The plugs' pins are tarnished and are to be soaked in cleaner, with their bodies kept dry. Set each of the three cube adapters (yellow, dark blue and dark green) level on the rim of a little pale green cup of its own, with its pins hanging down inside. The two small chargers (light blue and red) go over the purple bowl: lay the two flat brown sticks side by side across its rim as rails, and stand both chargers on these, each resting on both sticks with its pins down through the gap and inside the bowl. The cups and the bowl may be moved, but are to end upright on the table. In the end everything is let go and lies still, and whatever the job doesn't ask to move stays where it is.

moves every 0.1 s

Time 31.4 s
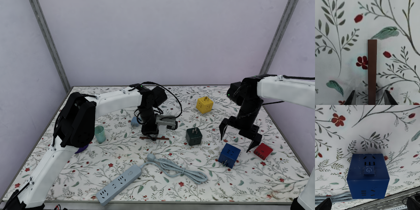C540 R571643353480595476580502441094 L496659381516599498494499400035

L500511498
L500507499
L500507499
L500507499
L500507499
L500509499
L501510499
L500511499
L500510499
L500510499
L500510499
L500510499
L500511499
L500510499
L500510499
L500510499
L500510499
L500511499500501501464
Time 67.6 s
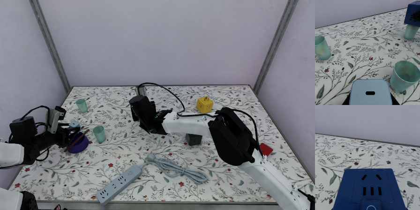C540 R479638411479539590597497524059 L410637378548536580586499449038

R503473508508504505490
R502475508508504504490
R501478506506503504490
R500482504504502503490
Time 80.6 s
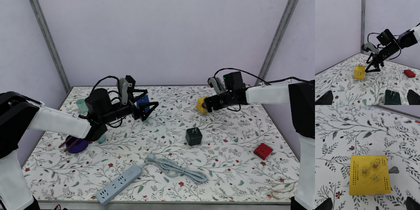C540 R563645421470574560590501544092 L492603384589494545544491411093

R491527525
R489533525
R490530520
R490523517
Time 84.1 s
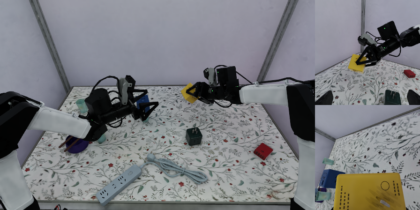C540 R535627416429547552566570528060 L492603384589494545544491411093

R474453469490497530490
R475454466489496529490
R477455464488495529490
R478455462487493528490
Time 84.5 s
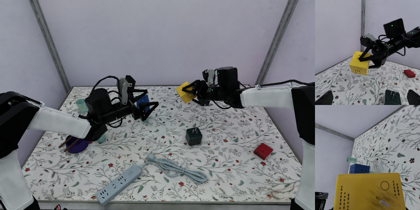C540 R528620408418534545546587519060 L492603384589494545544491411093

R479455461487492527490
R480455459486491526490
R480457458485490525490
R478460460485490522490
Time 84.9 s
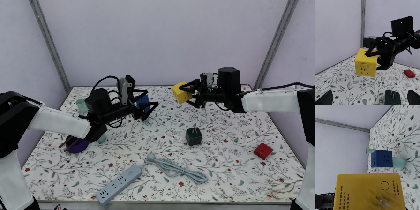C540 R521613398409521535525596507060 L492603384589494545544491411093

R478464465487490519490
R481469471489492516490
R483476479493494512490
R486481487496497508490
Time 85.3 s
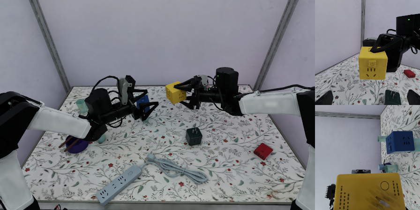C540 R514608392404512526512599498060 L492603384589494545544491411093

R487484492498499506490
R489487495499499504490
R491489499499500503490
R492490502
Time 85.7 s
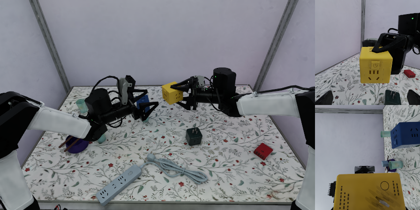C540 R511606389403510524510599496060 L492603384589494545544491411093

R491491505501502503490
R490494505
R491496505
R494495505
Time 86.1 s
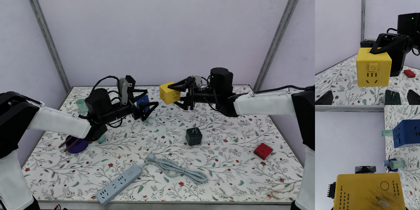C540 R508606389403510523509599496060 L492603384589494545544491411093

R497492506
R499491505501502502490
R499491505
R499492505
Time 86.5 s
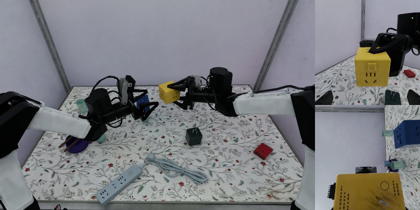C540 R508606390403509523509600496060 L492603384589494545544491411093

R499493504
R500494504
R500496502
R500497502
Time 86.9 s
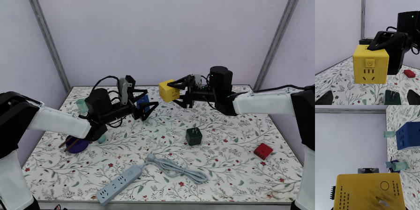C540 R508605391403508524508600496060 L492603384589494545544491411093

hold
hold
hold
hold
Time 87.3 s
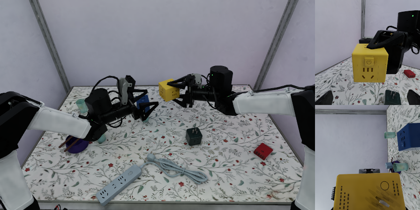C540 R508604391403508524507600497060 L492603384589494545544491411093

hold
L505499502
L510499505500500501500
L518497509501500502500
L524502513500500503500
L528513517498500505500
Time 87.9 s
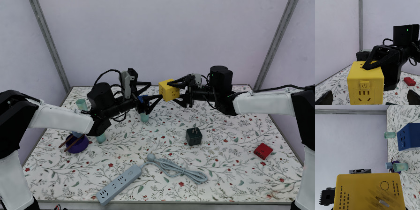C540 R508604391403508524507600497060 L496594385590487543542495410093

L530524519496499507500
L529528520495498508500
L529526520495498507500
L524524517495498506500
